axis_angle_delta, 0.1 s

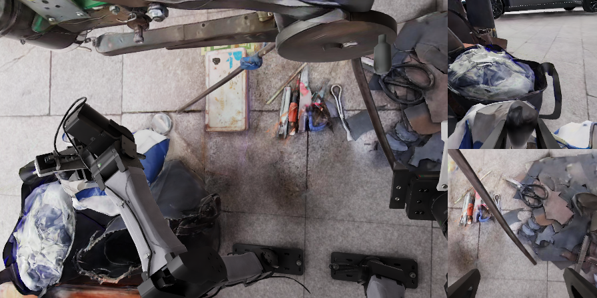R 276 -173 309, 49 2 -87, 1 -100 -2, 92. L 255 546 292, -39 89 -22, 92 40 -3, 32. Camera 300 -1 855, 1 30 -96, 0 -96 -30

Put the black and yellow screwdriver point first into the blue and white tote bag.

right position: 0.0 0.0 0.0; gripper: 9.2
left position: -0.9 -0.1 0.2; rotation: 0.13 0.78 0.62 3.9; gripper: 4.5
